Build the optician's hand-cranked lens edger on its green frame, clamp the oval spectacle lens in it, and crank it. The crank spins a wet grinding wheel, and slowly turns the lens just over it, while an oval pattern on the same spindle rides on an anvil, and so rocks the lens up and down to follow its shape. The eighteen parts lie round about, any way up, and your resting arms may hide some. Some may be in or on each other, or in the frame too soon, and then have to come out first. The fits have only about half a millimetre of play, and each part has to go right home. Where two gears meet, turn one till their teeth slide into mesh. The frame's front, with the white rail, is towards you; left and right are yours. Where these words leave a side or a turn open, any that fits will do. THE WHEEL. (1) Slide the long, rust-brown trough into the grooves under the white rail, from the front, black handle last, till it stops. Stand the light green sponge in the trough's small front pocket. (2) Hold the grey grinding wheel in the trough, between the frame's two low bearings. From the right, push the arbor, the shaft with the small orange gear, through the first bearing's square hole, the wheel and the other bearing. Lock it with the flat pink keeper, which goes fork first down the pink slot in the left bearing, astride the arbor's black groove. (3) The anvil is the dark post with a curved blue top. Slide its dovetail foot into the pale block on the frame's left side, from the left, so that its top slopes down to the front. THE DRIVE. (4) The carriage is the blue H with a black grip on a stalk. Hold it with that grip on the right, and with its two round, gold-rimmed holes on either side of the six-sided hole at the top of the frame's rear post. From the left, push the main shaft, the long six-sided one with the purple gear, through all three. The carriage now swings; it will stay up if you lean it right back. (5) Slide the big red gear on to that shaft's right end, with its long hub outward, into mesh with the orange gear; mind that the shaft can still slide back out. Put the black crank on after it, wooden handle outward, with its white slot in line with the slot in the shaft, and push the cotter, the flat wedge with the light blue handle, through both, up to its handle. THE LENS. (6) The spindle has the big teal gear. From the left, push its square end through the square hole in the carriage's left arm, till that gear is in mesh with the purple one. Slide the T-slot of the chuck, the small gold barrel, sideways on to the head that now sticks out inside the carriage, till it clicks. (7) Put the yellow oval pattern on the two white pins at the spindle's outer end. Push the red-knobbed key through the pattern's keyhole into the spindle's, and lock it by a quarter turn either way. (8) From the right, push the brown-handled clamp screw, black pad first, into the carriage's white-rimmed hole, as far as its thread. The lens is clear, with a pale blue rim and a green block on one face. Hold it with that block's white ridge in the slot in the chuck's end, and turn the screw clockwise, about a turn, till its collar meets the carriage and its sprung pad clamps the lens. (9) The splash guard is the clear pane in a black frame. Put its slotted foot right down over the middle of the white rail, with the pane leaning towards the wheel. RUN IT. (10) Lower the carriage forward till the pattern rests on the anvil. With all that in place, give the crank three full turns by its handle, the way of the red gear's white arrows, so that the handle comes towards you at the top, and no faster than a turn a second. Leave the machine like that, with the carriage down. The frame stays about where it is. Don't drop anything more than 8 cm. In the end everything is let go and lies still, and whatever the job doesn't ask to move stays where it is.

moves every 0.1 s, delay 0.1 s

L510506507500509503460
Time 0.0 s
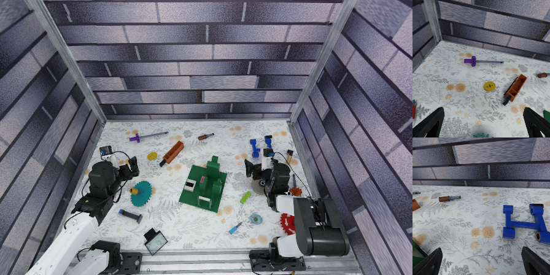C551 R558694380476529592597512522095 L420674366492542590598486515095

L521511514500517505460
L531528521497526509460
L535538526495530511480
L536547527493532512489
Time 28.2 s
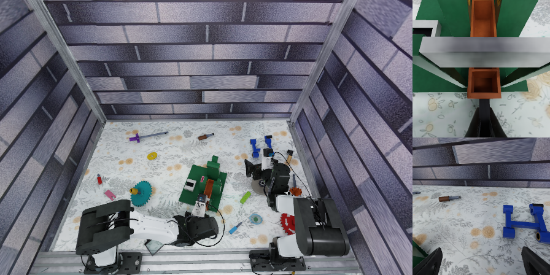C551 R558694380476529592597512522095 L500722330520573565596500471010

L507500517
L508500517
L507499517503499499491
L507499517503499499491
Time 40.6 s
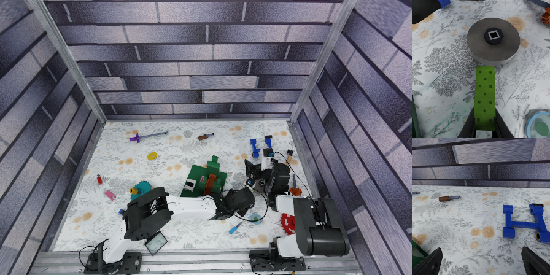C551 R558694380476529592597512522095 L547716343546572552574501432020

L498506501
L498506501
L498506501
L498505500
L498505500
L498505500
L498505500
L499505500
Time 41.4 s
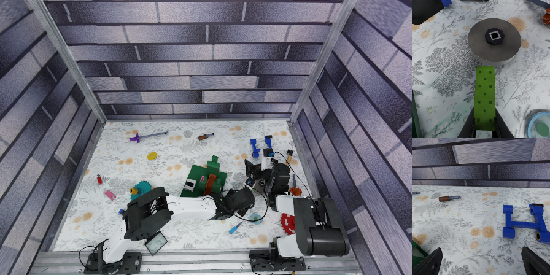C551 R558694380476529592597512522095 L547716343546572552574501433020

L499505500
L499505499
L499505499
L499505499
L499505500
L499504500
L499503500
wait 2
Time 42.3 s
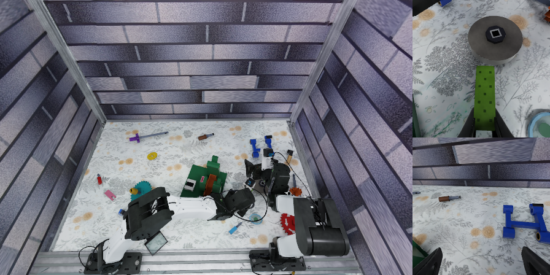C551 R558694380476529592597512522095 L547717343545572552574502433020

hold
R490508487488497502460 L497486500505506497490
R481515473476494505460 L495472501509511494490
R468499463472491507473 L483452500514516492490
R458482459471488508494 L480423502518519486490
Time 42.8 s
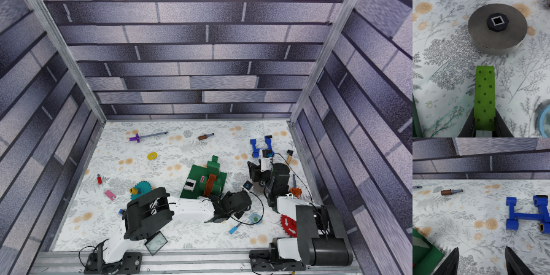C551 R555694375472540587596516523053 L541721341545573551570507428020

R454470457473487509500 L478404504520521482490
R454469456472486509500 L478402504520522481490
R456472454471487508500 L476411500520523483490
R456472454471487508500 L473422495519524486490
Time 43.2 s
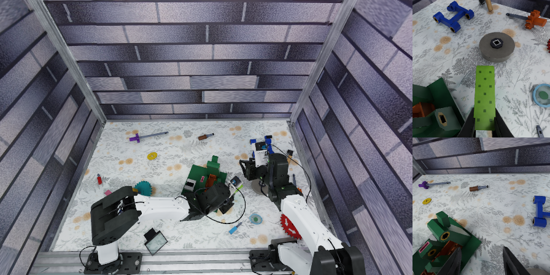C551 R540677367456550575590528534051 L530697343563557553558510420020

R456469453472487508500 L470427491520526486490
R457465453473487508500 L469426489521528485490
R458463455474487508500 L465426488523530483490
R458464456473486507500 L463427486526533482490
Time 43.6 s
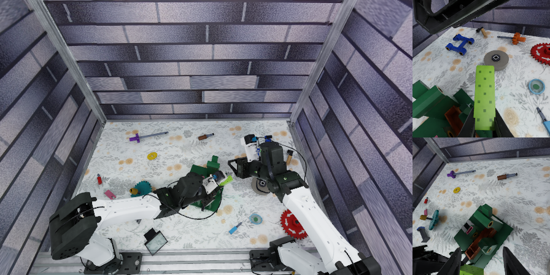C551 R525662356442558557581542540051 L516680344577542547544518412020

R460467458474487506500 L460435484526532482490
R461467459476487506500 L460441482526531483490
R466470463479488506500 L464449482523528485490
R470472467481489505500 L467453483522526487490
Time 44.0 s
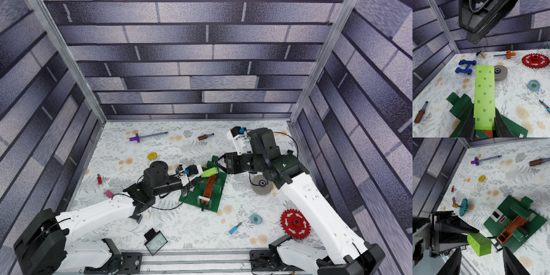C551 R512648347431562537572555542051 L501666346590523537530530409020

R475477472484491504500 L473459483519522489490
R478479475487492503500 L476464484517519491490
R483484480490494503500 L482471486514514493490
R486485485493495503500 L484476490512510494490
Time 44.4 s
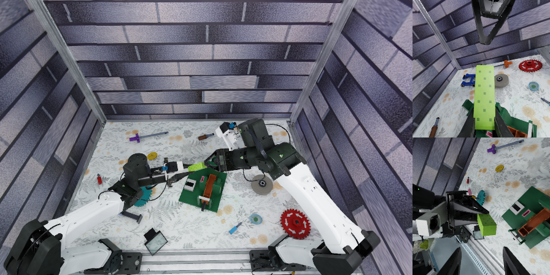C551 R504640341426563525567562542051 L492658347595511529522538410020

R491492490495496502500 L490481489509508496490
R495495492496497501500 L495484488508507497490
R497498493497498500500 L498486487507506497490
R498498493497498500500 L499486488507505498490
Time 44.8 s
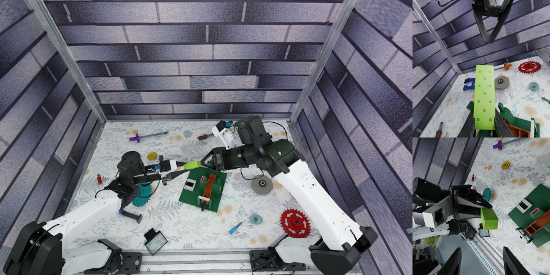C551 R503639340425563522566563541051 L490657347596509526520540411020

R498497494 L499487489506505498490
R498497495 L498487490506504498490
R498498495 L499489492505503498490
R498499496 L499493495503502499490
